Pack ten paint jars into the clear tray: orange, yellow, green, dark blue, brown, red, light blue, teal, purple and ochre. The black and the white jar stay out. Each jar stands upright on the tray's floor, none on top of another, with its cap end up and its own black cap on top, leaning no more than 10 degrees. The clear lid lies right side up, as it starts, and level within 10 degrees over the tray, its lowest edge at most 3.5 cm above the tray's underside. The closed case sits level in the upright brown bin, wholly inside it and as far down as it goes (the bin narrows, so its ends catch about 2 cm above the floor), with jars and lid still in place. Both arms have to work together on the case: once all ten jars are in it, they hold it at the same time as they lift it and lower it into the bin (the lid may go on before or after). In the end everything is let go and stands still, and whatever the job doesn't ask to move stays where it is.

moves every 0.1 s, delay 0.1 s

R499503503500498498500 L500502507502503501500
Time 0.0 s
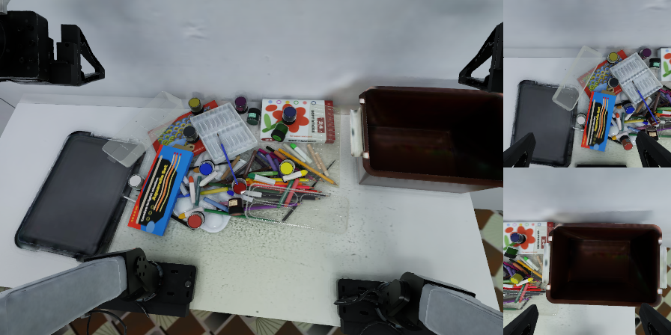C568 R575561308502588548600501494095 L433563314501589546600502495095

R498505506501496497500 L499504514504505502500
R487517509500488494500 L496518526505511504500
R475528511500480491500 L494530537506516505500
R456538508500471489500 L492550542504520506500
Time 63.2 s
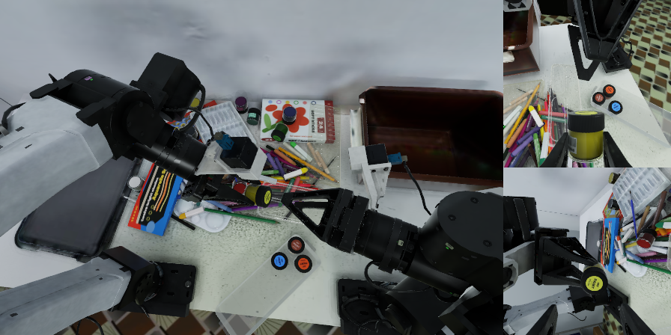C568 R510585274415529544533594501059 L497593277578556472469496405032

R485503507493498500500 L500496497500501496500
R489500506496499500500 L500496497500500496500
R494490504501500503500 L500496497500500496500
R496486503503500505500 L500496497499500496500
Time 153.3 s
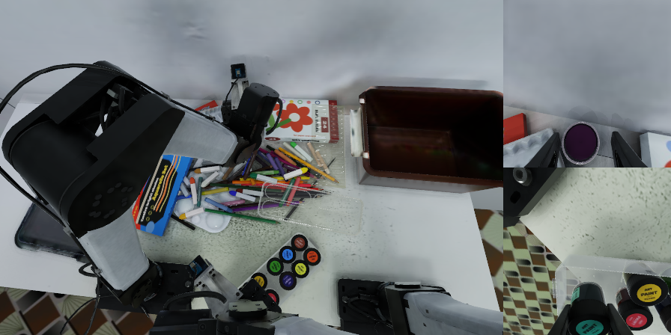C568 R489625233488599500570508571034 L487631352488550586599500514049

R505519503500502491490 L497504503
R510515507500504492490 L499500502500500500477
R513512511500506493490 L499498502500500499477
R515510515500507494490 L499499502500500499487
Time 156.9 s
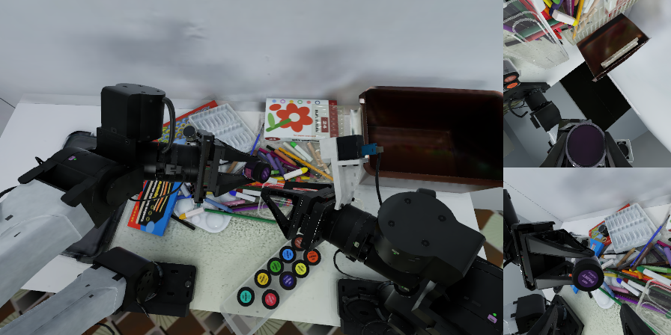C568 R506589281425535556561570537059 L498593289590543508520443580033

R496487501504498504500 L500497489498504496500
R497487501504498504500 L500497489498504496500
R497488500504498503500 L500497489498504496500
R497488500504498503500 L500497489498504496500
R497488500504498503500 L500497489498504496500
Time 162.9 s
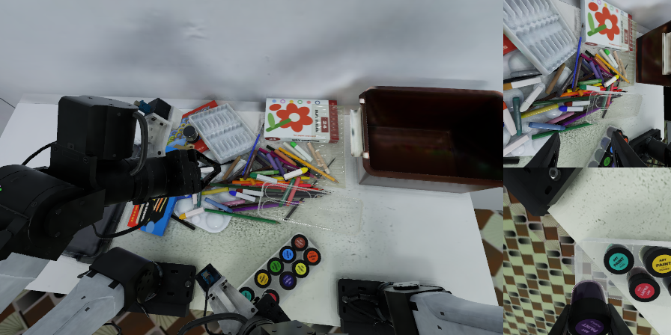C568 R490618229477597497572519566033 L475601291548579539588455484049

R506506502502502495490 L477500505515527538500
R507504502502501496490 L482498506512523531500
R507503502502501496490 L487497505508515521500
R507503502502501496490 L490496505506509514500
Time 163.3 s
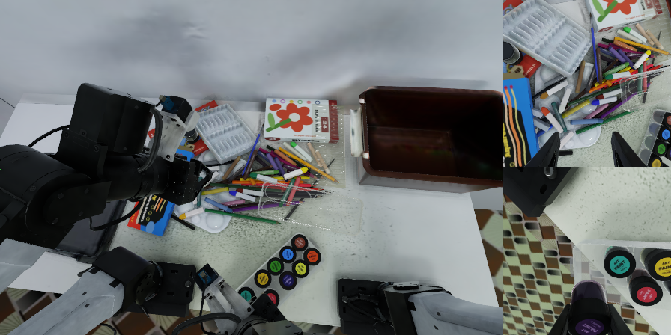C568 R490618229478597497572518566033 L471602291534586537590482460049

R507503502502501496490 L493495505504505509500
R507503502502501496490 L495494505504503506500
R507504502502501496490 L497493506504502504500
R507504502502501496490 L498493506504501504500
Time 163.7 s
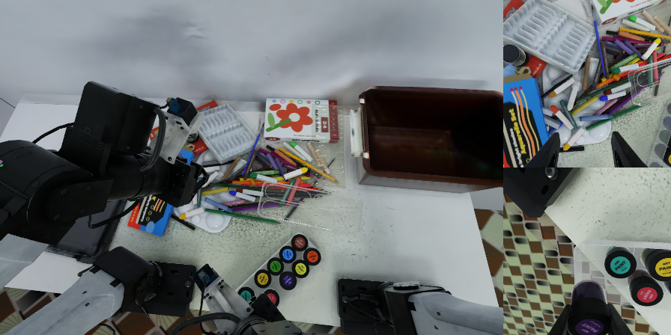C568 R490618229477597497572519566033 L470603291530588537589489455049

R507504502502501496490 L498493506503501503500
R507503502502501496490 L498493505503501503500
R507503502502501497490 L498493506503500503500
R506503502501501497490 L498493506503500503500
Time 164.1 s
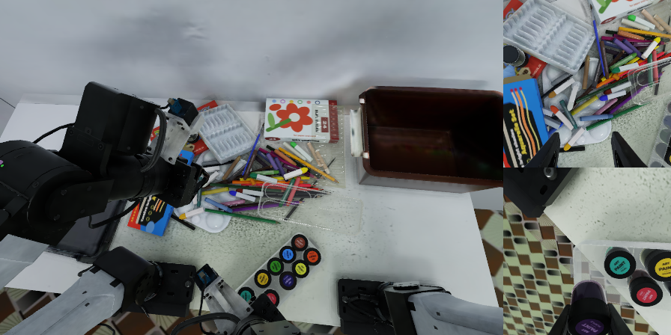C568 R490618229478598498573518566033 L470603290530588537588489454049

R506502501501501497490 L497493506503500503500
R506502501501501497490 L498493506503500503500
R506502501501501497490 L498493506503500503500
R505502501 L498493506503500503500
R505502501 L498493506503500502500
R504502501 L498493506503500502500
R504502501 L498494505503500502500
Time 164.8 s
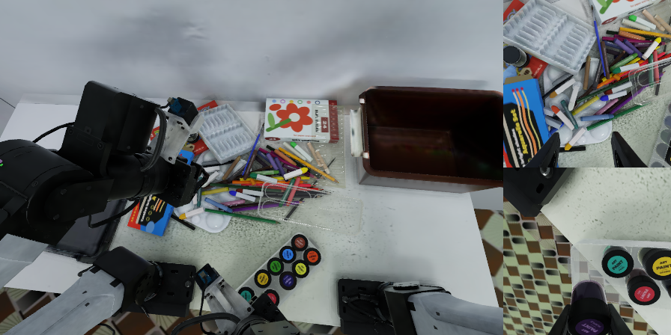C568 R491619229479598498573517566033 L470603291529588537588490454049

R504502501 L498495504502500502500
R504502501 L498495504
R504502501 L499495504
R503502501 L499495504
R504502501 L499495504
R503502501 L499495504
R503501500 L499495504
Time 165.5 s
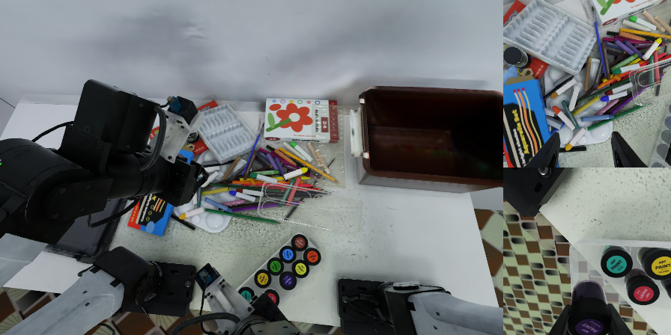C568 R491619229480598498573516566033 L470602291529588537588490454049

R503501500 L499496503
R503501500 L499498501
R502501501
R502501501
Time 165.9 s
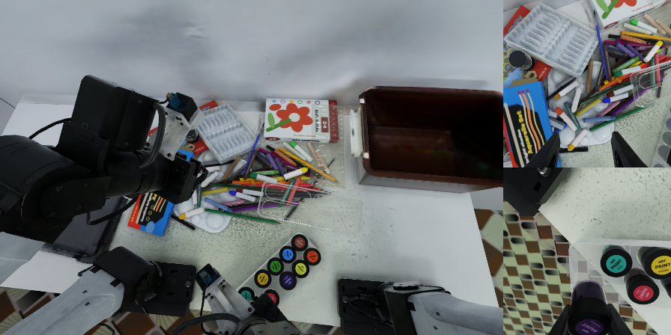C568 R491619229480598498573516566033 L470601292528588539589492454049

R502501501
R502501501
R502502500
R502504499500501498490
R502508498500501496490
R503512497500500494490
R501513498501500494490
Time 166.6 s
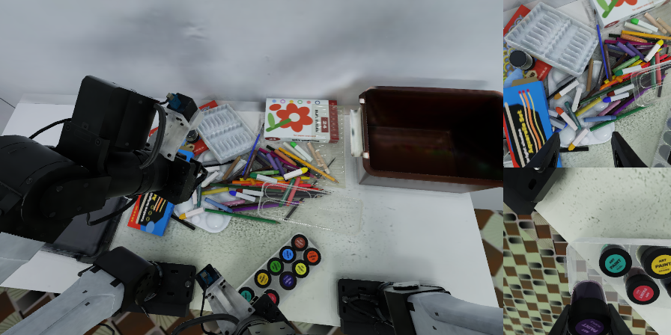C568 R492620229482598499574514566033 L469601292528588539589492454049

R500512498501500494490
R499514499501500493490
R499518500501500492490
R503520501501501491490
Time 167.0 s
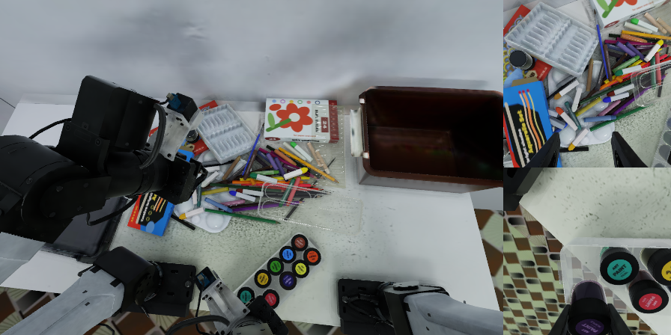C568 R491625228489599500574508566033 L469601292528588539589492454049

R506520502501501491490
R508516503501501493490
R509513504501502494490
R507509504500502496490
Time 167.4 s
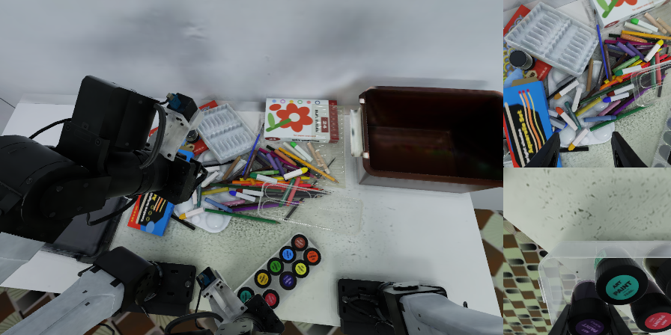C568 R493631228499600501575501566033 L469601292528588539589492454049

R507507503500501496490
R506506503500501497514
R506504502500501497507
R506504502
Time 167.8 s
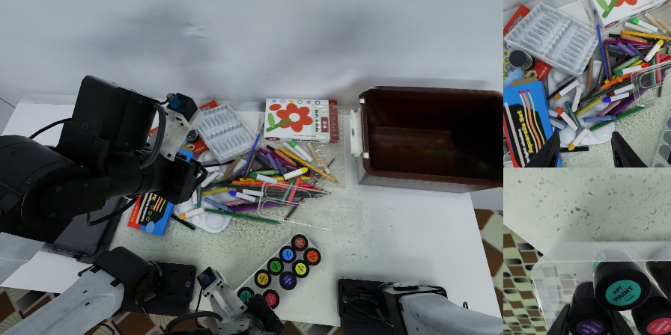C568 R493632228500600501575499566039 L469601292528588539589492454049

R506504502
R507503502500501498500
R508501502
R507490502500501504500 L500500501500500500540
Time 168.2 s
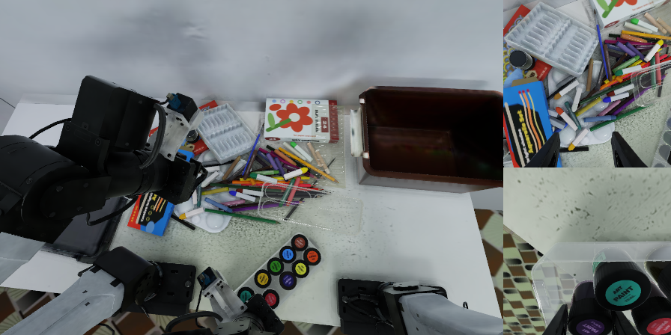C568 R493632228500600501575499566040 L469601292528588539589492454049

R507478502499501510500 L500500500500500500540
R507475502499501511540 L499500501500500500526
R506477503499502510540 L499500501501500500506
R513487507499508503536 L499503500501498501500
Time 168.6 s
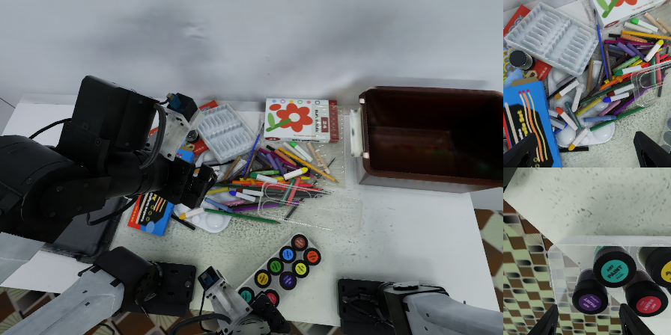C568 R493625228489599500574508566068 L469601292528588539588492454092

R522493511499514497516 L500505498501497502500
R529486521498526498508 L504511492503496502500
R533477529497535501500 L507517486504496501500
R537473535496543505500 L512521478505496499500
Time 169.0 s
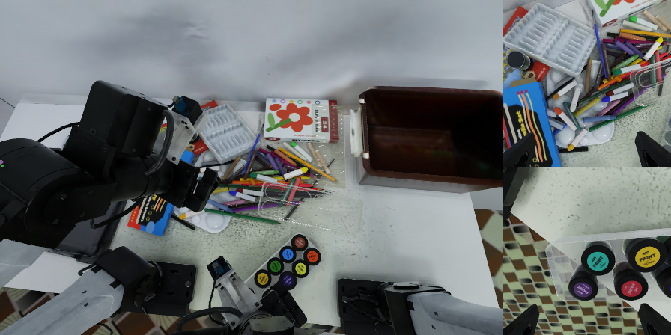C568 R495620232486599500583512554094 L471603290527588539588495452094

R539475537495546507500 L515520475507496498500
R541486534494548507500 L520518474508496495500
R541495531494548508500 L521517474509495492500
R540507526493548508500 L522516474509495489500
